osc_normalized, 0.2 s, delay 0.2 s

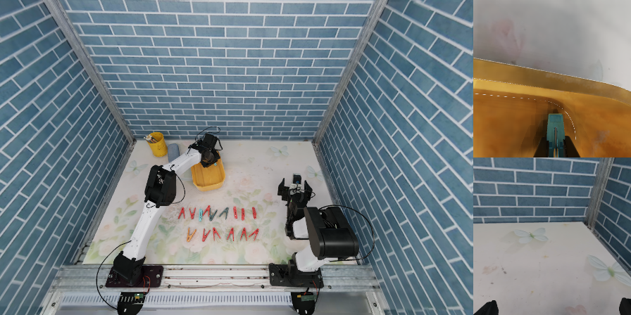R 359 -341 128, 97 -22 -13, -20 -97 11, 92. L 570 57 21, 50 -12 -86, 39 -85 35, 11. Camera -127 -67 879, 64 -1 -77, 0 -100 1

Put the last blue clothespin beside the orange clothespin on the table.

[0.000, 0.000, 0.000, 0.000, 0.000, 0.000, -1.00, -0.066, 0.015, 0.196, -0.002, -0.029, -0.012, 1.00]
